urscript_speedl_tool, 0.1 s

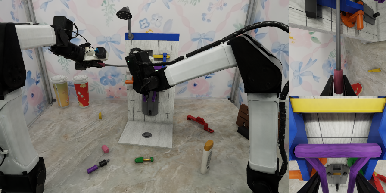R 22 234 715, 15 22 96, 99 -1 -15, 58. L -191 178 755, 59 50 64, -10 82 -56, 14. Camera 484, 0 40 92, 100 -1 0

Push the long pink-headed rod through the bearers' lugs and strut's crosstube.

speedl(in_tool([0.000, 0.000, 0.000, 0.00, 0.00, 0.00]), a=5) # right
rq_move(124) # right
speedl(in_tool([0.000, 0.000, 0.000, 0.00, 0.00, 0.00]), a=5) # left
rq_move(255) # left
